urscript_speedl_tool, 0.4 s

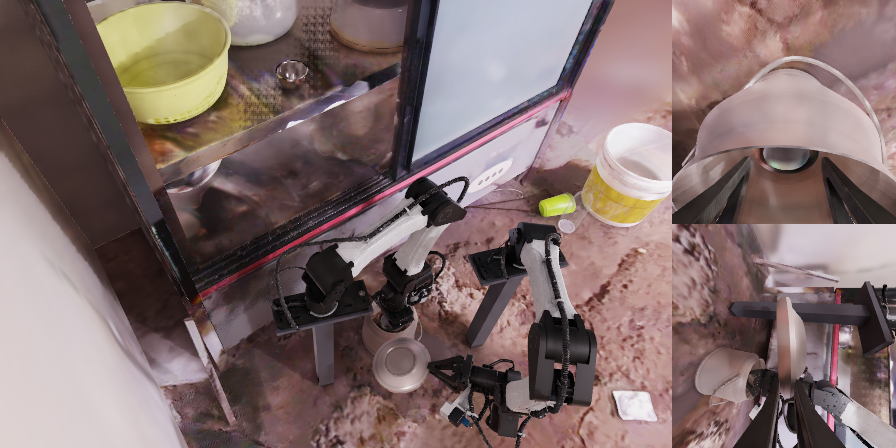R 225 1143 419, -91 24 33, -23 -97 8, 15. L 152 1302 626, -1 100 0, 47 1 -88, 71. Camera 1423, 0 81 59, 100 0 0

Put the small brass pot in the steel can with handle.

speedl(in_tool([0.000, 0.000, 0.000, 0.00, 0.00, 0.00]), a=5) # right
rq_move(226) # right
speedl(in_tool([0.008, -0.006, -0.039, 0.01, 0.02, -0.02]), a=5) # left
rq_move(21) # left
